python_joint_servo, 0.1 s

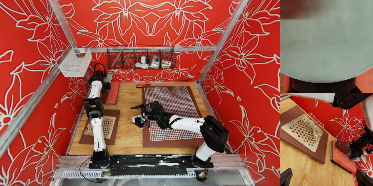R joints 51 95 54 22 -27 -54, 245 117 191, 19 94 -28, 72 6 70, 94. L joints 8 143 136 -53 4 9, 596 383 90, 51 0 -86, -2 -100 -1, 58. Camera -136 63 872, 65 1 -76, 0 -100 -1
right.servo_j([0.897, 1.655, 0.949, 0.390, -0.474, -0.951])
right.gripper.move(0.094)
left.servo_j([0.148, 2.496, 2.372, -0.920, 0.073, 0.159])
left.gripper.move(0.058)

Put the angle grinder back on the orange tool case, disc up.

right.servo_j([0.902, 1.665, 0.932, 0.285, -0.477, -1.071])
left.servo_j([0.146, 2.494, 2.361, -0.939, 0.080, 0.161])
left.gripper.move(0.018)
